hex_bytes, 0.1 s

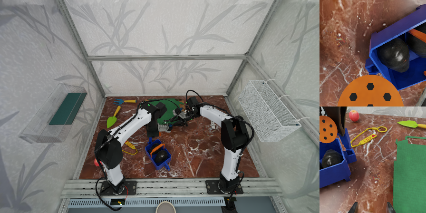R 82 734 480, -89 43 -17, -19 0 98, 32. L -44 724 384, 1 100 -1, 11 -1 -99, 15. Camera 882, 0 76 65, 100 1 0

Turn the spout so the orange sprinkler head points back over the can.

8008008007FC8027F7A558018137FE7F97F98E6FFF
